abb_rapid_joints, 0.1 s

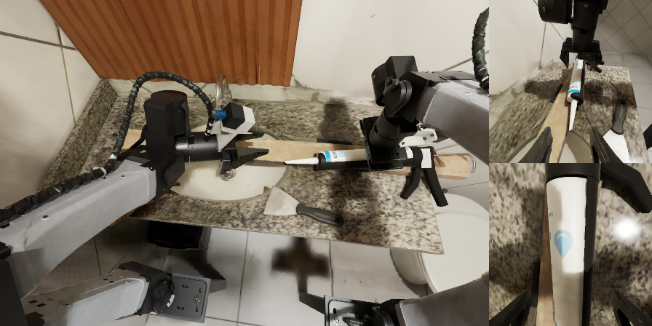R joints 6 102 74 -53 11 87, 360 -228 91, 18 -18 -97, -98 -15 -15, 80. L joints -9 79 36 13 60 32, 302 37 187, 30 -92 -25, -95 -29 -9, 39. Camera 56 13 584, 44 11 -89, 13 -99 -6
T_ROB_R: MoveAbsJ [5.8,102.0,74.4,-53.0,11.4,86.9], vmax, fine, tool0;
T_ROB_R: g_MoveTo 79.6;
T_ROB_L: MoveAbsJ [-8.6,78.9,36.1,12.9,59.7,31.7], vmax, fine, tool0;
T_ROB_L: g_MoveTo 38.5;

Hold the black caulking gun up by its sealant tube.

T_ROB_R: MoveAbsJ [4.8,105.7,71.2,-46.9,11.3,85.9], vmax, fine, tool0;
T_ROB_R: g_MoveTo 79.3;
T_ROB_L: g_MoveTo 37.3;
